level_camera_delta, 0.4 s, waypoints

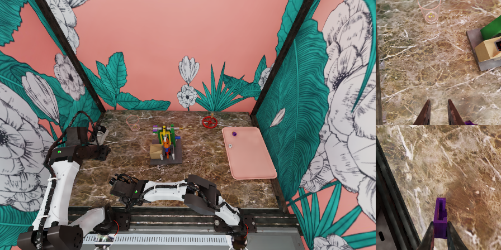R -287 850 239, -50 83 25, 45 0 89, 17. L -380 688 394, 10 82 56, 98 0 -19, 23. Camera 910, 1 78 63, 100 -2 0

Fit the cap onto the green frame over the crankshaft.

R502482499500500502483 L500500500500500500501
